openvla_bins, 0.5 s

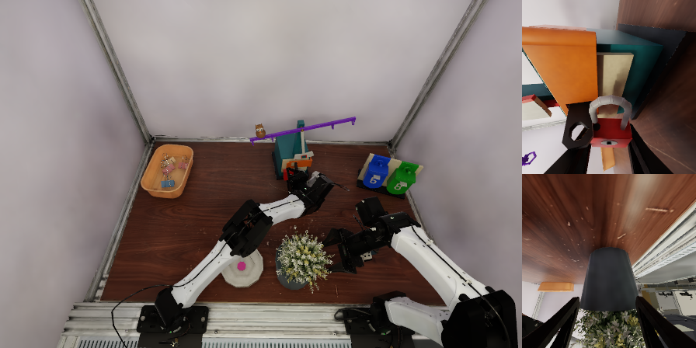R 202 250 801, -65 52 55, 8 77 -63, 71. L 112 4 1052, -38 -56 74, 7 78 62, 44. Camera 894, 2 -62 -79

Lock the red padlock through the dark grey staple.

128 128 128 128 128 128 197 133 141 112 127 127 128 0
